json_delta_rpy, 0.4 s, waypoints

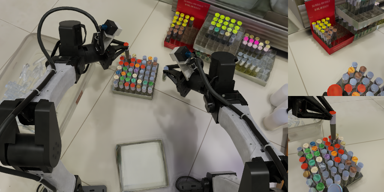R 353 -93 172, 59 70 -39, 76 -65 -1, 13. L 448 47 171, 44 -82 -38, -88 -47 0, 14. Camera -19 0 845, 39 -2 -92, -4 -100 0

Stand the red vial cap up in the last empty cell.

{"right": {"position": {"x": -0.1, "y": 0.1, "z": -0.2}, "rotation": {"roll": 0.0, "pitch": 0.1, "yaw": 0.0}, "grip": 0.09}, "left": {"position": {"x": 1.8, "y": -0.4, "z": -24.0}, "rotation": {"roll": -0.1, "pitch": 1.8, "yaw": 0.2}, "grip": 0.09}}
